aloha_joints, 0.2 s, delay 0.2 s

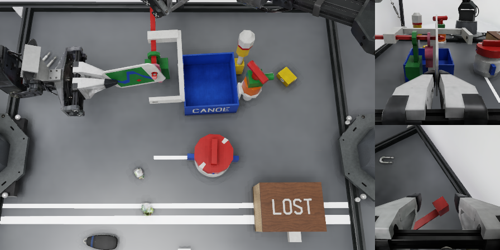R joints -35 29 -13 14 26 -12, 340 77 193, 33 71 -63, 87 -49 -10, 46. L joints 56 22 66 53 -90 -2, 154 159 125, 5 -100 1, -100 -5 1, 3. Camera -158 -16 821, 29 1 -96, 0 -100 -1
[0.976, 0.388, 1.160, 0.927, -1.569, -0.033, 0.05, -0.616, 0.502, -0.222, 0.247, 0.453, -0.218, 0.71]

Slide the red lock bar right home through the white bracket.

[0.976, 0.388, 1.160, 0.927, -1.569, -0.033, 0.00, -0.597, 0.520, -0.216, 0.232, 0.434, -0.197, 0.71]
